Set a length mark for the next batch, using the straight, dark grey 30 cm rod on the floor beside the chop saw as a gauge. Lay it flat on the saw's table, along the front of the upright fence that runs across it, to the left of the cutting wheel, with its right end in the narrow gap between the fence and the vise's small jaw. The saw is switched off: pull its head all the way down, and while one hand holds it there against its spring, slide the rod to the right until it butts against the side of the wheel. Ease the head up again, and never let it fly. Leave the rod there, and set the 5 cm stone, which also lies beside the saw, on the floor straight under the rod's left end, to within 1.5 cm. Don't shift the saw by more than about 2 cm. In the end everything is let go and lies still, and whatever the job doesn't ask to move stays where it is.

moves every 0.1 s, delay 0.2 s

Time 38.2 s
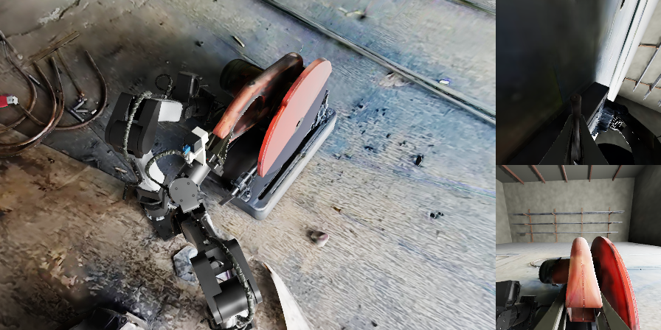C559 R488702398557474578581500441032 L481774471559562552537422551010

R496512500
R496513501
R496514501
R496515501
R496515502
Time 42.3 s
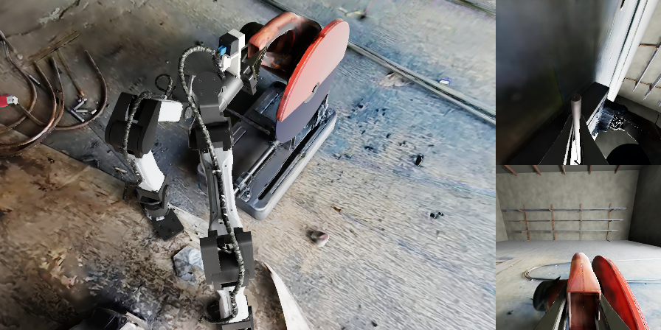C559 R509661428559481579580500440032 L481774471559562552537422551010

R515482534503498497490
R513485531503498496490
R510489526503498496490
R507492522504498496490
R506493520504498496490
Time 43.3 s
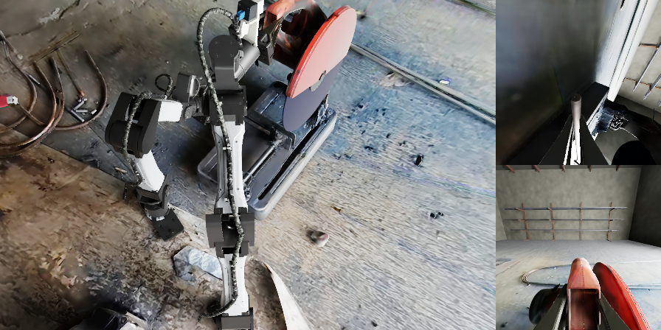C559 R516653438559483579580499440033 L481774471559562552537422551010

R502507518502498498500
R501517522499497499500
R501520521496498500500
R500515513496498500500
R499505503
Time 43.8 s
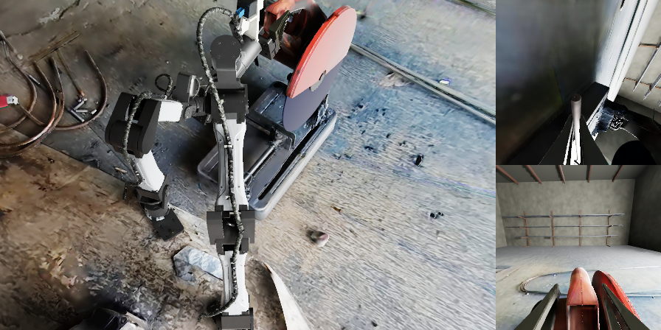C559 R517651441558477578580499440056 L481774471559562552537422551010

R500497496
R501496495
R501496495
R501496495
R501495495
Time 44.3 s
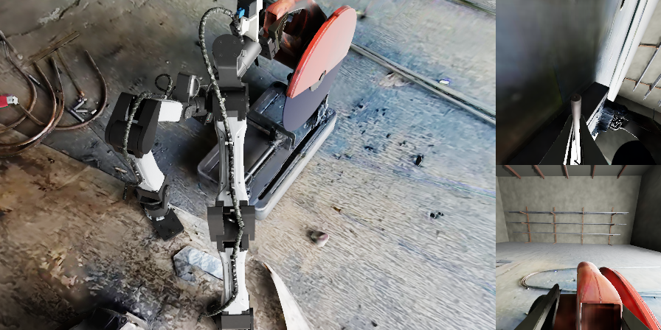C559 R516654443557478579581497441056 L481774471559562552537422551010

R501494495
R501494495
R500493494
R500493494
R501494495
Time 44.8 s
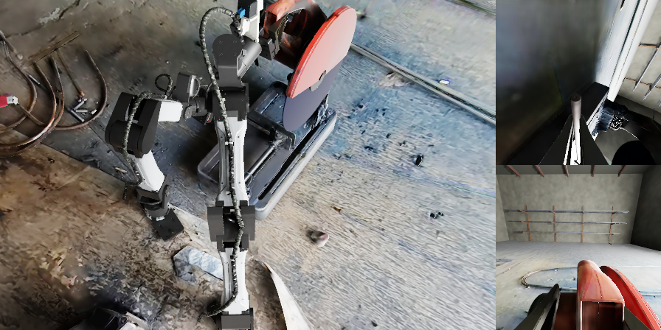C559 R516654443557479580581497441056 L481774471559562552537422551010

R500496496
hold
hold
R500502502
R500503502
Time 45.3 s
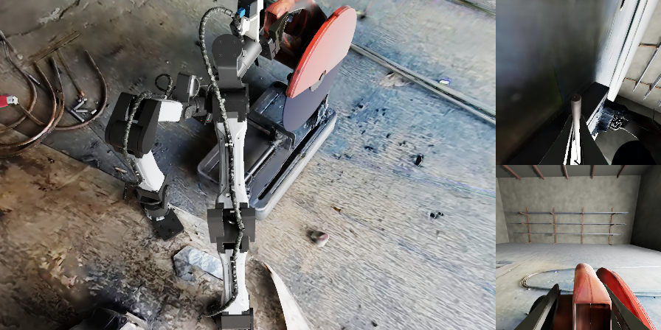C559 R517652442557478579581498441056 L481774471559562552537422551010

R500503502
R500502502
R500503502
R500503502
R500503502
R500503503
R500503503
R500503503
R502505499498501501495
R504506495496502503495
R504506496496502503500
R503504496497501502500
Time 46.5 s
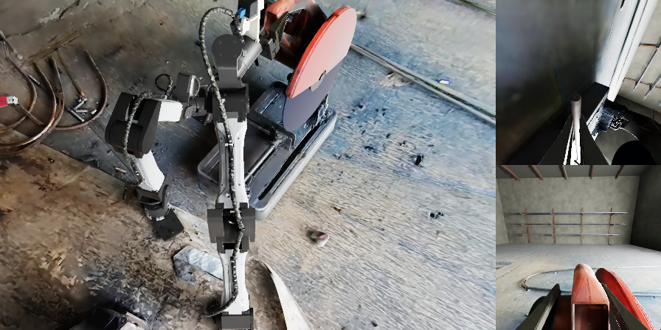C559 R517652441558478579580499440051 L481774471559562552537422551010

R502500495
R501498495
R501497495499500501460
R501497495500500501460
R499496495500499500467
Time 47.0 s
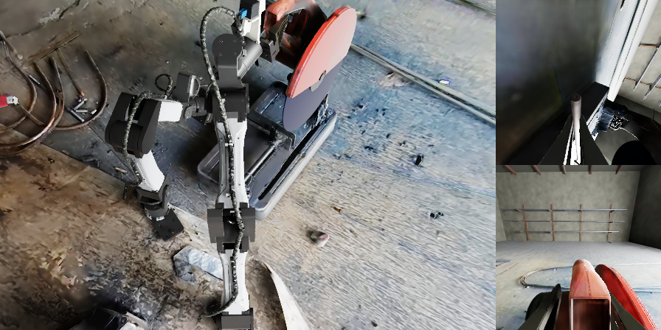C559 R518654441560481578579499439034 L481774471559562552537422551010

R499496497500499499469
R499496496500500499469
R499496497500500499469
R493502489
R490507483
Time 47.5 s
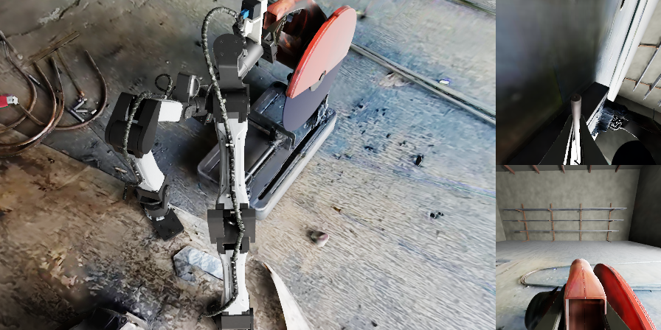C559 R518654441559482578580499440032 L481774471559562552537422551010

R489509480
R491508482
R494507485
R495506487
R496505488
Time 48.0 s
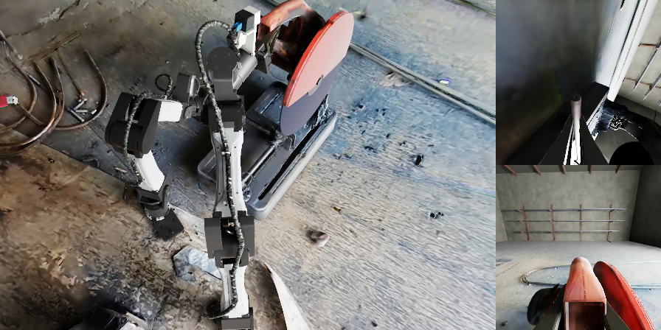C559 R514658436559481579580499440032 L481774471559562552537422551010

R497505490
R497504490
R496505490
R496505490
R497504491
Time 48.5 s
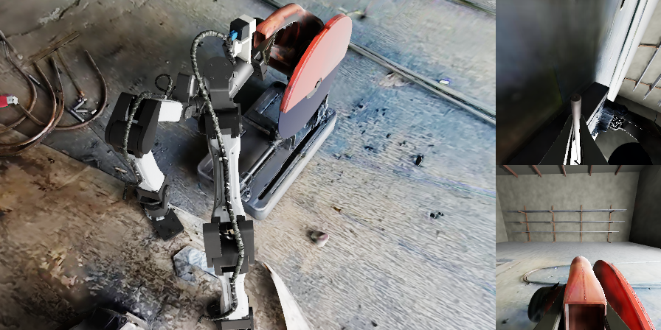C559 R512660433558480579580499440032 L481774471559562552537422551010

R499502493
R500501495
R500500495
R500500495
R500500495
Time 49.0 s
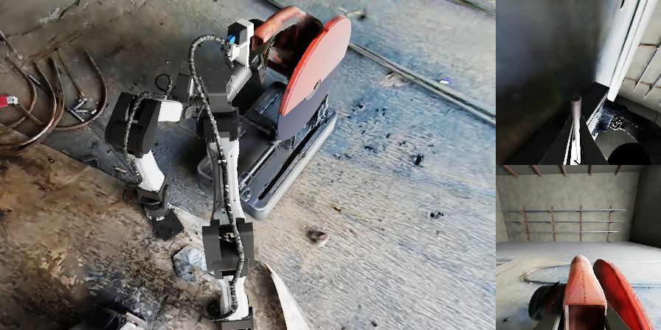C559 R512661432558480579580499440032 L481774471559562552537422551010

R500500496
R500500495
R500500495
R500500496
R500500495
R500500495
R500500495
R500503497
R500505499
R500507501
R500510503498501501490
R500510503497501501490
R500510503497501501490
R500510503497501501490
R500510503497501501490
R500510503497501501490
R500510503
R501510503
R501510503
R501510503
R501509503
R501509503
R501508503
R501508503
R501508503
R501507503
R501507503
R501507503
R501507503
R501507503
R501506503
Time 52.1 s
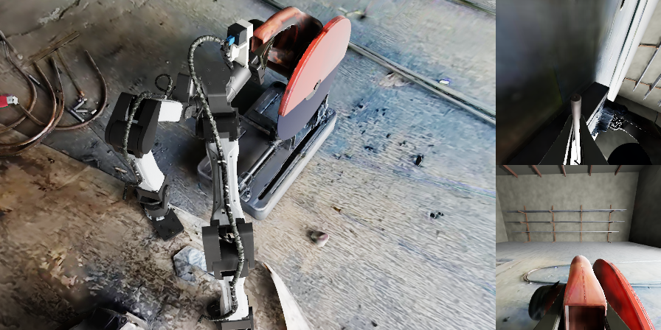C559 R511661432559480579580500440032 L481774471559562552537422551010

R501506503
R501506503
R501506503
R501506503
R501506503
R500509502
R499512502
R498514501
R498514502
R499513504
R500512505
R500511505
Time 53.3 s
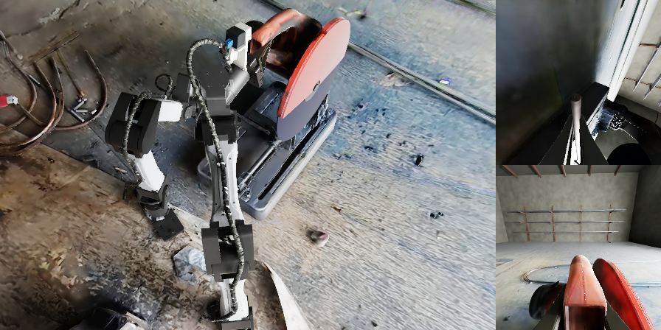C559 R511662430558480579580500440032 L481774471559562552537422551010

R500511505
R500511505
R500511505
R500511505
R501511505
R500511505
R500511505
R501511505
R501511505
R501511505
R495518498494500504490
R490525490489500507490
R485533482486500510490
R482538477484500511490
R481541475483500512490
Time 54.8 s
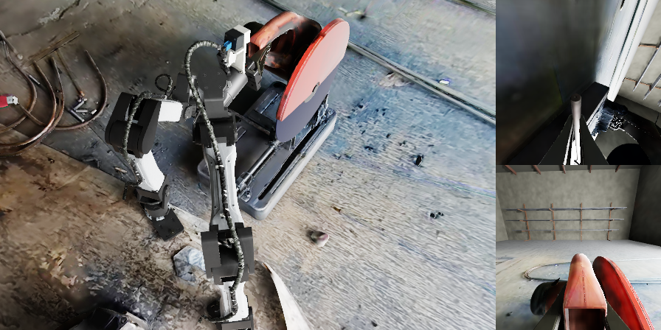C559 R509664428559484579580500440032 L481774471559562552537422551010

R481542475483500512490
R482543476485500510490
R482544475487500509490
R483545476491500506490
R484544477494500504490
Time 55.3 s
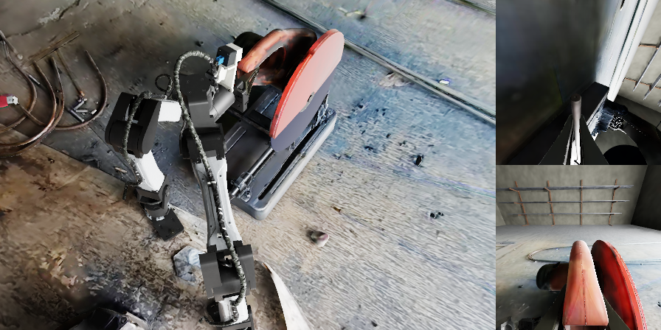C559 R503674419560503580580500440032 L481774471559562552537422551010

R485542479499501501490
R486539481504501500490
R488537483507501498490
R489535484509501498490
R490532485510501498490
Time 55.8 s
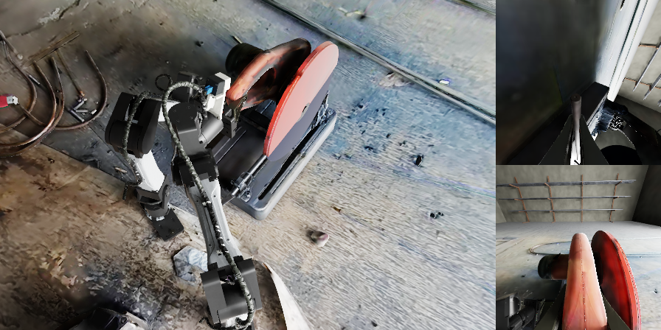C559 R496686410559503581581500441032 L481774471559562552537422551010

R491530487511501499490
R492528488512501499490
R493526488512500499490
R493525489512500500490
R494523490513500500490
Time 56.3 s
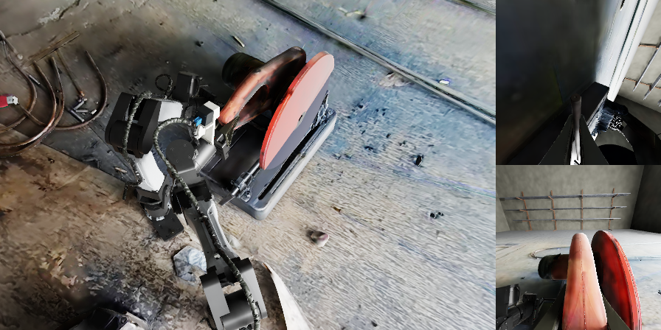C559 R491697404558490581581501442032 L481774471559562552537422551010

R495522490512500501490
R495521490512500502490
R496516491511500503490
R496516492510499503490
R496516492509499504490
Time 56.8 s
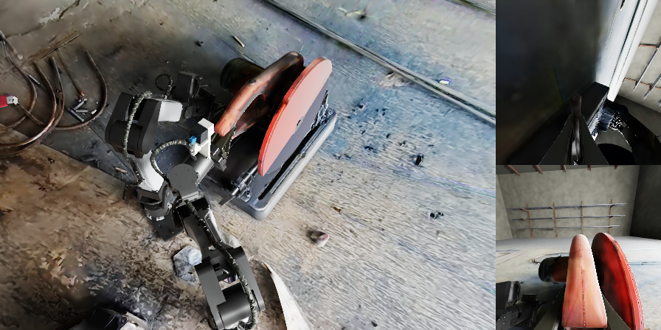C559 R490702401557480579581502442033 L481774471559562552537422551010

R496516492509499504490
R496517492509499504490
R496518492509498504490
R496517492508498505490
R496517492508498505490
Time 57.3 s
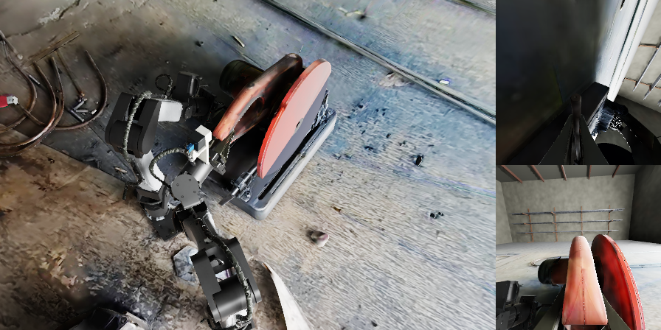C559 R489704400557475578581502441032 L481774471559562552537422551010

R496518492508498505490
R496517492507498505490
R496516493506498506490
R497514494506498506490
R497514494505498507490
